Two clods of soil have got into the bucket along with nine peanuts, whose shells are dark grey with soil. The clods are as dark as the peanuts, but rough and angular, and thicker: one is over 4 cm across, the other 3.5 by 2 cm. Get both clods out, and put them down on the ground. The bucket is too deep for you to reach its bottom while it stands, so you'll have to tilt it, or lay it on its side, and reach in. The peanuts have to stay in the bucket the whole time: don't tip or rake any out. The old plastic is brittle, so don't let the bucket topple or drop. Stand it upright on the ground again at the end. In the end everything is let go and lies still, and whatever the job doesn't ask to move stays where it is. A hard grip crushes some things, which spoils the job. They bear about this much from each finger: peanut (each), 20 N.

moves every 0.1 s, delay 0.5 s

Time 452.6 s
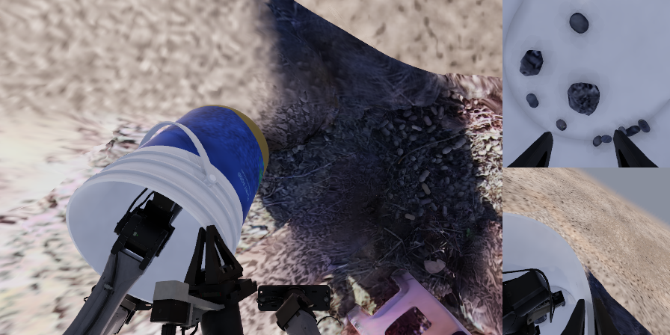C594 R486624221485519597585453523010 L472706239527586543575508434060

R501502500 L503499503
R501502500 L502500502
R501502500 L501501501
R501502500
R501502500
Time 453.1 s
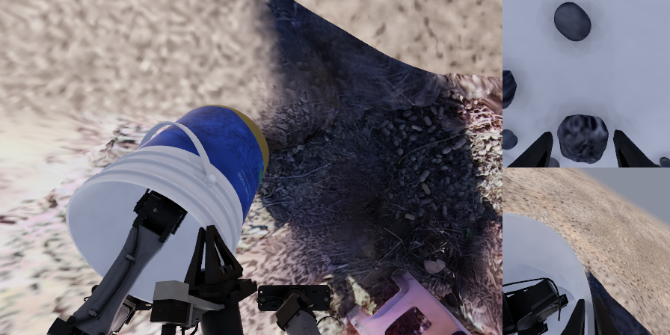C594 R486624221485519597585453523010 L476715245528585544575509434060

R501502500
R501502500
R501502500
R501502500
R501502500
R501502500
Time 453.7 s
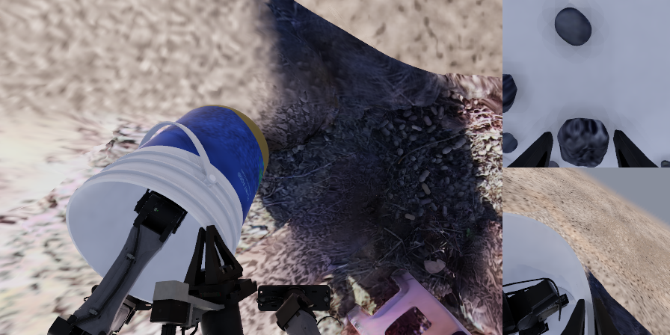C594 R486624221485519597585453523010 L476716245528585544575509434060

R501502500 L501498501500500500495
R501502500 L501498501500500500495
R501502500 L501498500500500500494
R501502500 L500497501500500499494
R501502500 L500497501501500499494
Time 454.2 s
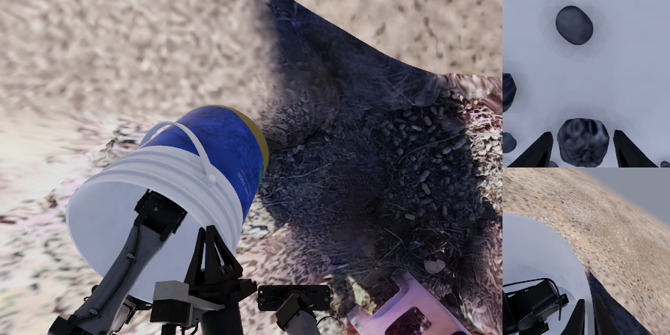C594 R486624221485519597585453523010 L476716245528585544576509435060

R501502500 L501496501501500499494
R501502500 L500497501501500500494
R501502500 L500496501501500500494
R501502500 L499493499501500500494
R501502500 L498490497501500499494
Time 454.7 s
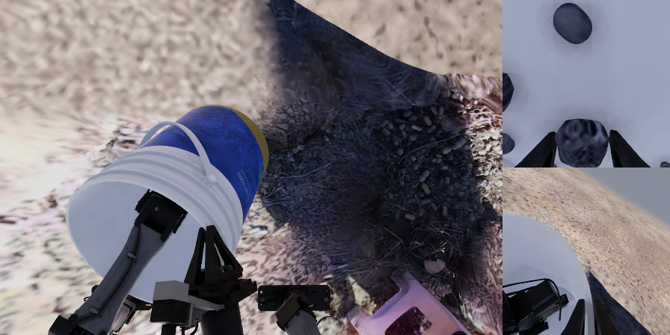C594 R486624221485519597585453523010 L476716245528585544576509435051

R501502500 L494482490500501500494
R501502500 L490474483500502501495
R501502500 L486458474502503500495
R501502500 L483445468505504499507
R501502500 L484440469507504498500
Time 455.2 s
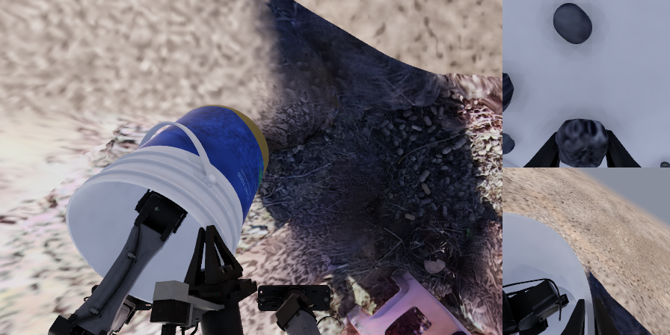C594 R486624221485519597585453523010 L476716245528585544576509435042

R501502500 L486447470507505498500
R501502500 L489466475504504499500
R501502500 L491479480502504500500
R501502500 L493490485500503501500
R501502500 L495496487500503502500
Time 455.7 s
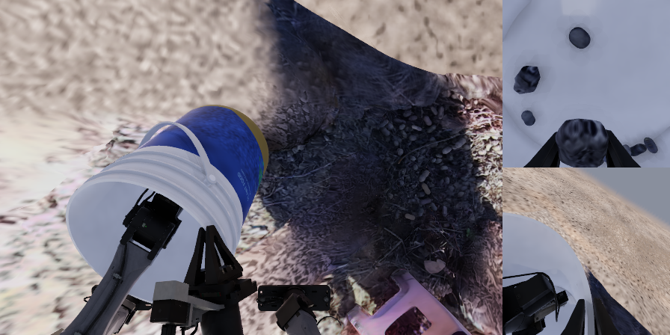C594 R486624221485519597585453523010 L474703241530582548576510435041

R501502500 L495497489500503502500
R501502500 L496497490
R501502500 L496497490
R501502500 L496496490
R501502500 L496498491
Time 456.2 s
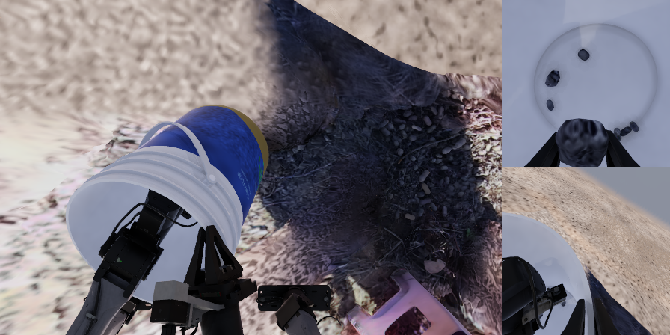C594 R486624221485519597585453523010 L471690237534577553575512435041

R501502500 L497501493
R501502500 L498505496
R501502500 L499505498
R501502500 L500503499
R501502500
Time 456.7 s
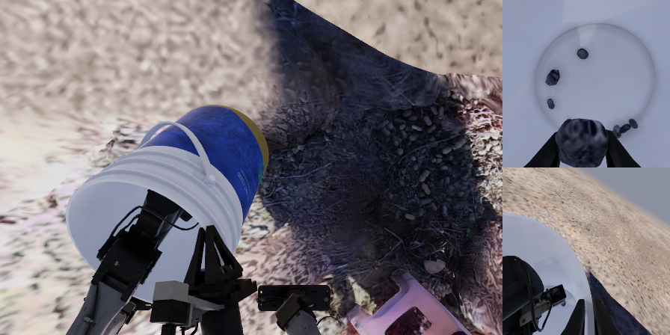C594 R486624221485519597585453523010 L471689236534577554574513434041

R501502500
R501502500
R501502500
R501502500
R501502500
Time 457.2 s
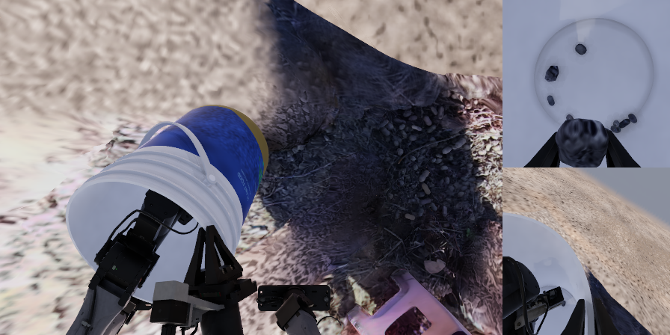C594 R486624221485519597585453523010 L470689234534578553573513433041

R501502500
R501502500
R501502500
R501502500
R501502500
R501502500
R501502500
R501502500
R501502500
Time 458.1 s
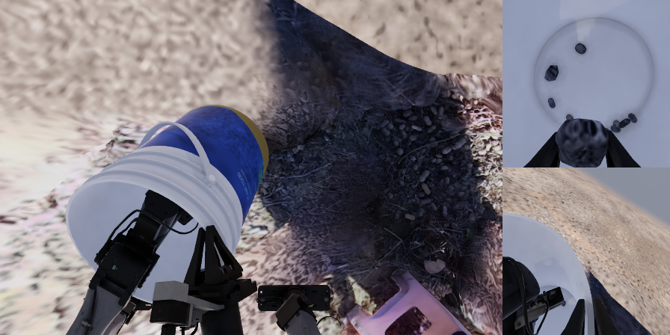C594 R486624221485519597585453523010 L470690234534578553573513433041

R501502501
R501502501
R501502500
R502502500
R502502500
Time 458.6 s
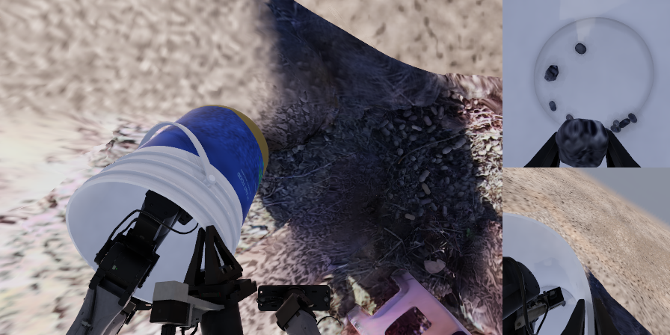C594 R485624221484519597585453523010 L470690234534578553573513433041

R501502501
R501502500
R501502500
R501502500
R501502501
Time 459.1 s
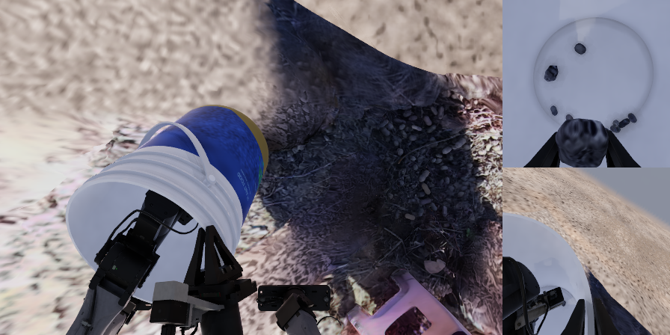C594 R485624221484519597585453523010 L470690234534578553573513433041

R501502501
R501502500
R502502500
R502502500
R501502501
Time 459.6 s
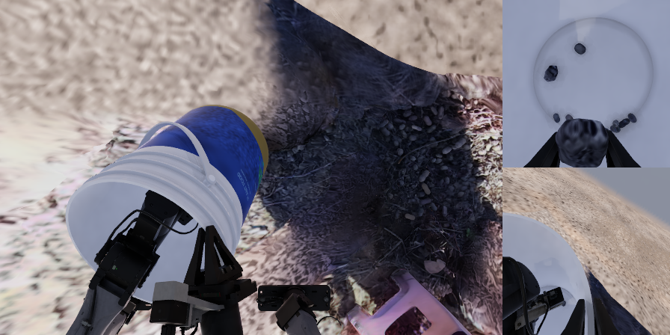C594 R485624221484519597585453523010 L470690234534578553573513433041

R501502501 L495492494
R501502501 L490484487501500499500
R502502500 L481464476505500497500
R502502500 L474446466508500495500
R502502500 L470430463512499493500
R502502501 L468425466514498492500
R501502501 L465426471515496493500
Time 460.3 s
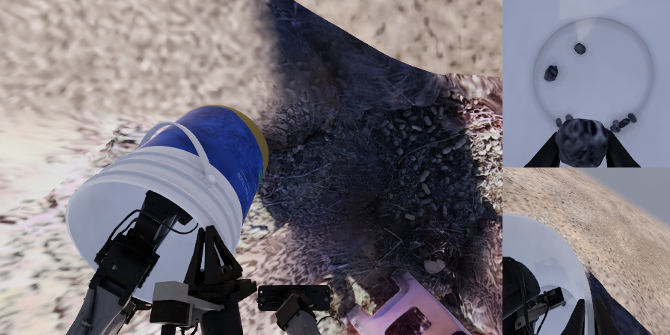C594 R485624221484519597585453523010 L470689234534578553573513433041

R501502501 L463423476517495493500
R501502501 L454423477519491493500
R502502500 L446427477520487493500
R502502500 L437437477518480494500
R502502500 L431444478516476495500
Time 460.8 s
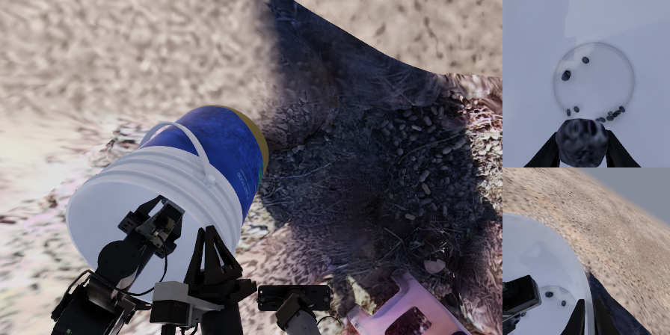C594 R485624221484519597585453523010 L462668223541566563575515436041

R502502501 L425461483512470497500
R501502501 L421474486508465498500
R501502501 L424499491500464499500
R502502501 L426516496494463499500
R502502500 L433540501486466499500
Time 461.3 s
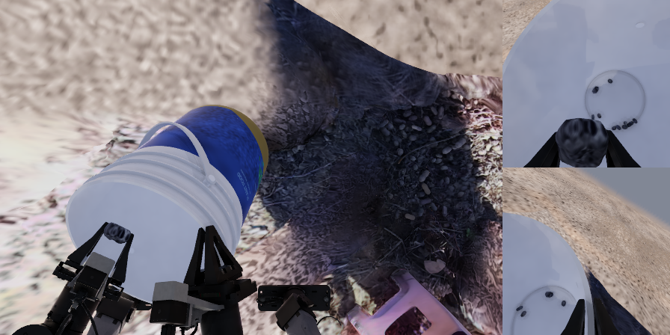C594 R485624221484519597585453523010 L443642215536544583586520452041

R502502500 L440560505480470498500
R501502501 L449573506475475497500
R502502501 L455578506474478496500
R502502501 L464581506473483495500
R502502500 L470582503473486495500
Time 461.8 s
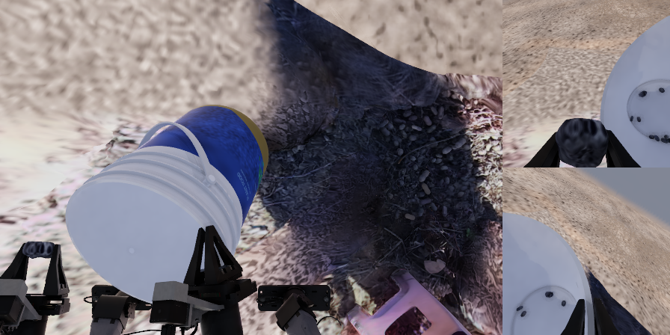C594 R485624221484519597585453523010 L416637212500538592598519492041

R502502501 L477582500473490495500
R502502501 L483579498474493495500
R502502501 L488580497475496494500
R502502501 L491580497476498494500
R502502501 L496579495478500493500
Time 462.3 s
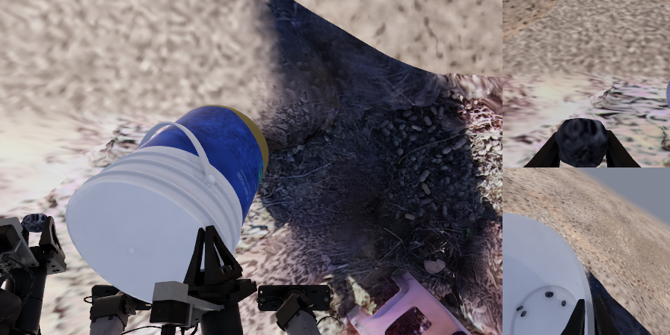C594 R485624221484519597585453523010 L399667216481567572598516512041

R502502501 L500577495479502492500
R502502501 L502572492482503492500
R502502501 L504569491483504492500
R502502501 L504554491488503494500
R502502501 L503541493491503495500
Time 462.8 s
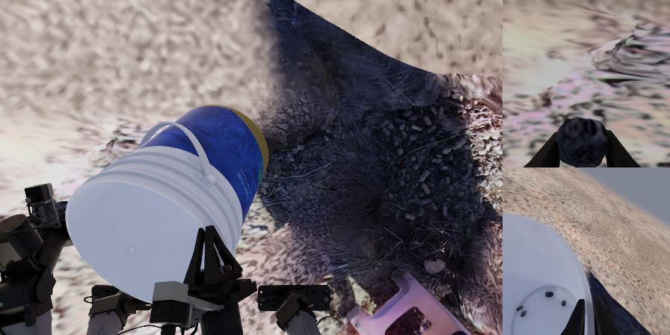C594 R485624221484519597585453523010 L395702214484591539598512513041

R502502501 L501528495494502497500
R502502501 L501522495495502497500
R502502501 L500515494496501498500
R502502501 L500509493496501498500
R502502501 L499505493497501499500
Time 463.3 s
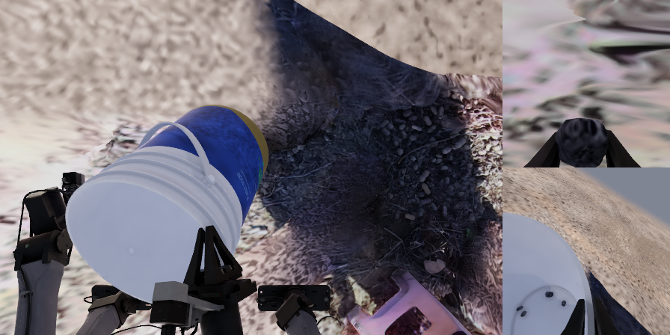C594 R485624221484519597585453523010 L397730210494599515600505508041

R502502501 L499504493496501499500
R502502501 L499504492496500499500
R502502501 L499504492496500499500
R502502501 L500504492496500499500
R502502501 L501503493496500499500
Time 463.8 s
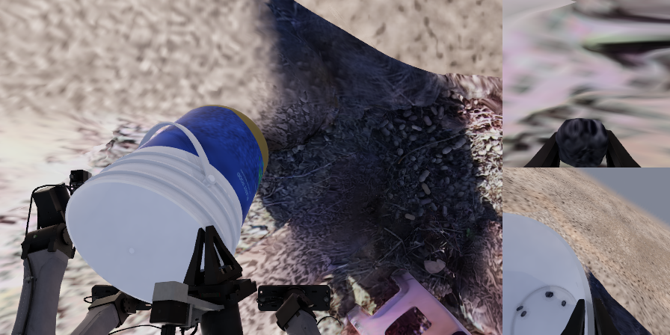C594 R485624221484519597585453523010 L397736211497599513600503506041

R502502501 L501502494497500499500
R502502501 L501501496
R502502501 L501500496
R502502501 L501500496
R502502501 L501500497
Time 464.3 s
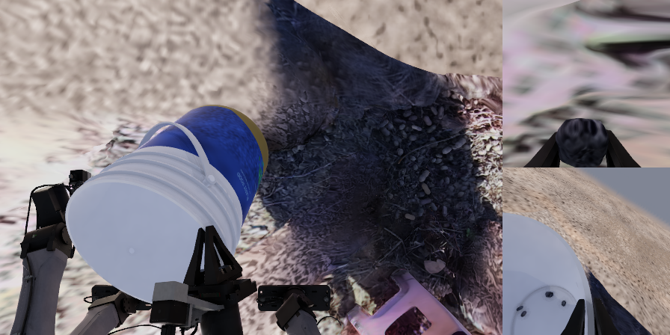C594 R485624221484519597585453523010 L397736210497599512600503506041

R502502501 L501500498
R502502501
R502502501
R502502501
R502502501
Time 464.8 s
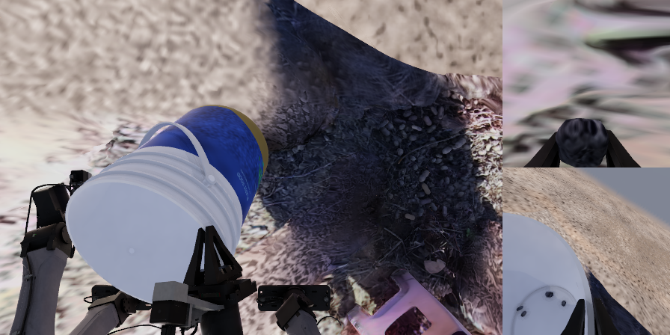C594 R485624221484519597585453523010 L397737210497599511600502506041

R502502501 L500500500500500500516
R502502501 L500500500500500500516
R502502501 L500499500500500500510
R502502501
R502502501 L497488504503502503500
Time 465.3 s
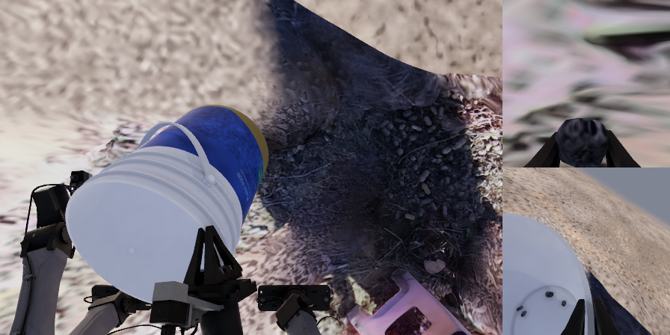C594 R485624221484519597585453523010 L397737209497599510600502506041

R502502501 L495477507506503505500
R502502501 L490453512513506510500
R502502501 L485430519519508515500
R502502501 L482411522524510520500
R502502501 L481405519524510523500
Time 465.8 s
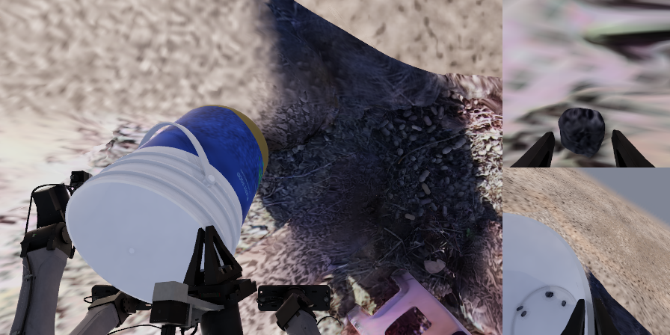C594 R485624221484519597585453523010 L397737209497599510600502506057

R502502501 L483407510523509524500
R502502501 L486408505522508524500
R502502500 L490407501523506524500
R502502501 L492403500525506524500
R502502501 L497401497527505523500
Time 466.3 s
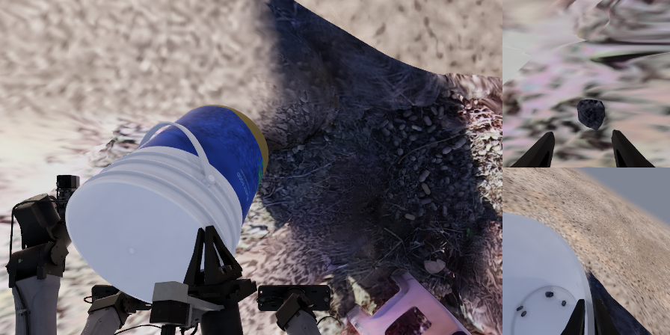C594 R485624221484519597585453523010 L394718213490595528599511500057

R502502501 L500400494528505522500
R502502501 L509401492529507519500
R502502501 L515401491530508517500
R502502501 L527405491530512513500
R502502501 L535408491530515509500
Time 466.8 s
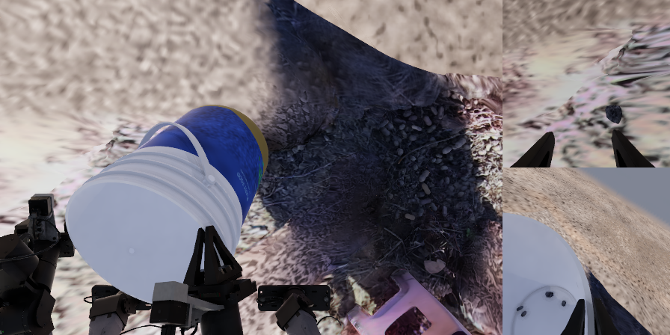C594 R485624221484519597585453523010 L393686214474579556594534496057

R502502501 L546420494527520504500
R502502501 L553430497524523500500
R502502501 L562451504517525498500
R502502500 L568465509512526497500
R502502500 L567486518505522499500
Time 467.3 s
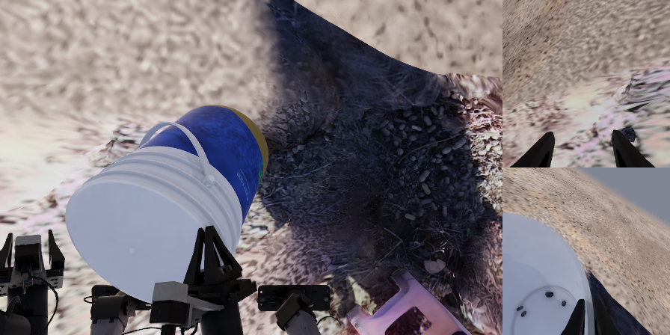C594 R485624221484519597585453523010 L402654211475552582586551494057

R502502501 L563502528501518501500
R502502501 L554517535499513506500
R502502501 L546526538499510510500
R502502501 L540538540499511516500
R502502501 L536542540501512519500
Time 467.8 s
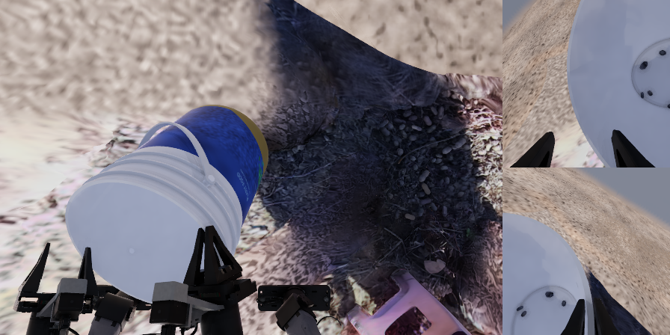C594 R485624221484519597585453523010 L428642210511542590578553466057

R502502501 L534542545504514518500
R502502501 L534540548506515517500
R502502501 L533534552509515512500
R502502501 L533528554510515507500
R502502501 L530517550512512501500
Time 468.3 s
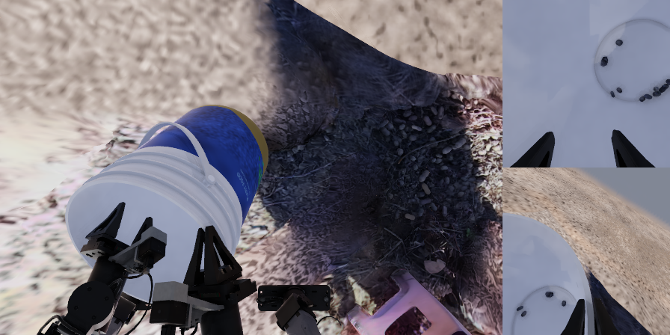C594 R485624221484519597585453523010 L449662221520562576558555440057

R502502500 L528508547513510497500
R502502500 L522498539513507495500
R502502501 L519493533513505494500
R502502501 L514488524512503494500
R502502501 L511485518511502495500
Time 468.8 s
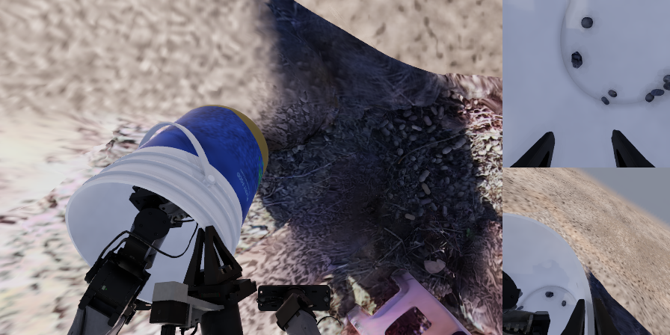C594 R485624221484519597585453523010 L459687235517573566531560426057

R502502501 L508485515509501495500
R502502501 L507486513508500495500
R502502501 L506486513508500496500
R503502501 L506486512508500496500
R503502500 L505488511507500496500
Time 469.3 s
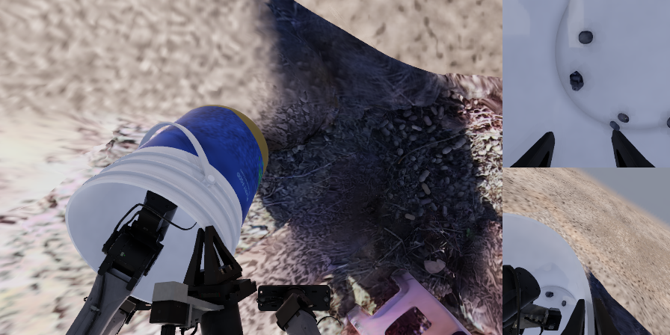C594 R485624221484519597585453523010 L464693244522570568525563426057

R502502501 L504490509506500497500
R502502501 L503493506504500498500
R502502501 L502497504
R503502501 L501500501
R503502501 L500501500
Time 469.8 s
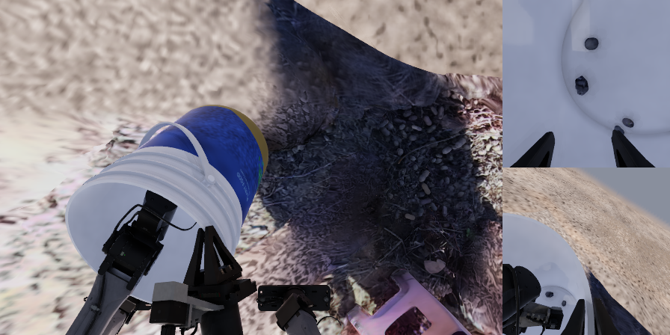C594 R485624221484519597585453523010 L465692246523568570526565428057

R502502501
R502502501
R502502501
R502502501 L501507505499501502481
R503502501 L504514510499501503481
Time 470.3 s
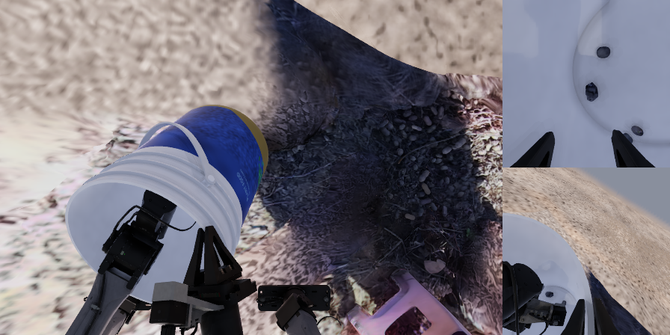C594 R485624221484519597585453523010 L467689248525564573528567431057

R503502501 L508526522500503505489
R502502501 L511531532501504506500
R502502501 L512528536503503504500
R502502501 L513519537505502501500
R503502501 L514501531507501498500
R503502500 L514490527508501496500
